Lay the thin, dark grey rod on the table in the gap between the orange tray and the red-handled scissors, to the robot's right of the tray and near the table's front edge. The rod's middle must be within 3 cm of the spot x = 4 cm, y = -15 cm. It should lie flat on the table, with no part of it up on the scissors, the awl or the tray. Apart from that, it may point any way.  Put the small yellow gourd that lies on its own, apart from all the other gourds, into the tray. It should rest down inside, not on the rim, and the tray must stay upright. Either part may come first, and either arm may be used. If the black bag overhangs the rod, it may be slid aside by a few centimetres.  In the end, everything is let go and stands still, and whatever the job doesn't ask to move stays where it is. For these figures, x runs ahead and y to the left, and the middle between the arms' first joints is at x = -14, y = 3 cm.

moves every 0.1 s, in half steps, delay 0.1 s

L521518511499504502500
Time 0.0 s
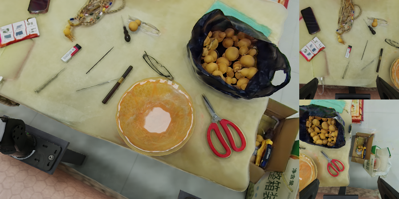C567 R578568284519588545592501460092 L426570344517589541593499464092

L543536524497508505500
L546542526495508505500
L546550528492508508490
L548550529494508510490
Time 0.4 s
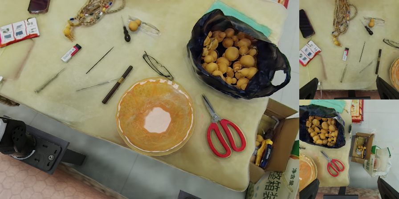C567 R578568284519588545592501460092 L433575347519590539591499459090

L556554534494510510495
L539544523496506509500
L539544525496504509494
L546544528496506509494
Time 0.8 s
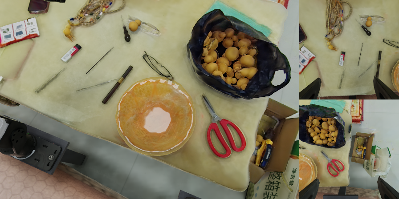C567 R578568284519588545592501460092 L441583352517592535588501453080

L556552534494510510500
L542542527496506509500
L542536529500506508494
L549532533502508508494
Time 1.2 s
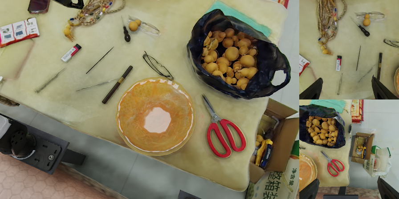C567 R578568284519588545592501460092 L449591357515594531586503448074

L561542536500510508500
L547530532500508506500
L548522535503508505494
L556518542505510505494
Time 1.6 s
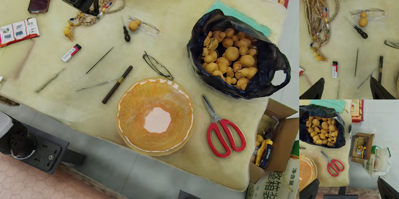C567 R578568284519588545592501460092 L457600360512596525582504444068

L567528547505512505500
L552526534503510505500
L550526535503510505494
L558524541503512505494
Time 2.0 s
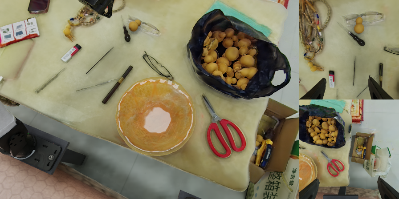C567 R578568284519588545592501460092 L465607365511597523579505440063

L567532547504514507500
L551528533502514508500
L547534530502514508500
L549534533504514507500
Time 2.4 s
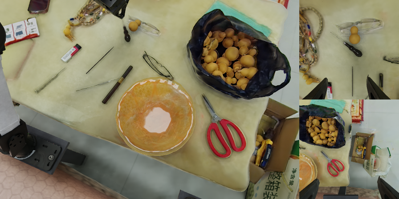C567 R578568284519588545592501460092 L473613370509597520576507435060

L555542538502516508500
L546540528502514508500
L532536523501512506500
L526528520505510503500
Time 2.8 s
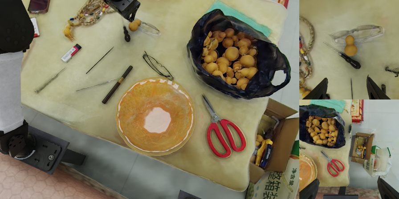C567 R578568284519588545592501460092 L479622374507598518572508431060

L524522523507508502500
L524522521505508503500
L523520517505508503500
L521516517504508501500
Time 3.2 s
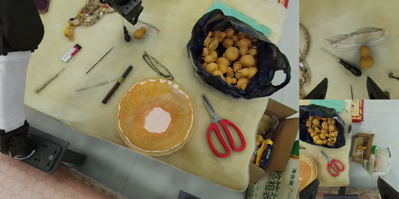C567 R578568284519588545592501460092 L481626376506598518571508430060

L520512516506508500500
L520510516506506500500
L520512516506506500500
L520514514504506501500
